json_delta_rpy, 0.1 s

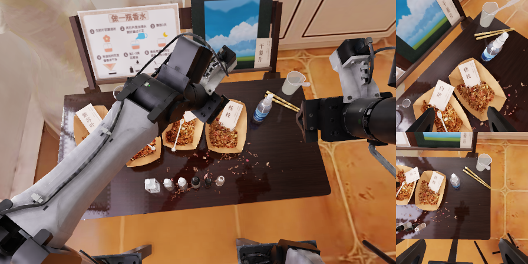R 271 -272 299, 47 1 -88, 4 -100 1, 92. L 383 -79 191, 41 -47 -78, -75 -66 0, 65. Camera 99 -27 701, 36 -2 -93, -7 -100 0

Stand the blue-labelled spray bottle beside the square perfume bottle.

{"left": {"position": {"x": 2.0, "y": -23.2, "z": -2.1}, "rotation": {"roll": -0.2, "pitch": 0.0, "yaw": -3.1}, "grip": 0.71}}
